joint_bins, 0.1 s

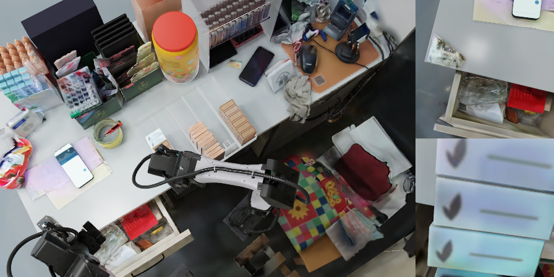R joints 30 82 61 -64 6 32, 229 -87 104, 13 -3 -99, -4 -100 2, 57. L joints 12 77 98 -84 7 12, 276 245 298, 47 -2 -88, -1 -100 1, 92. Camera 3 46 1442, 19 -20 -96, -72 -70 1

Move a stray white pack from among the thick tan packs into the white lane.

128 128 128 128 128 128 199 128 128 128 128 128 128 255
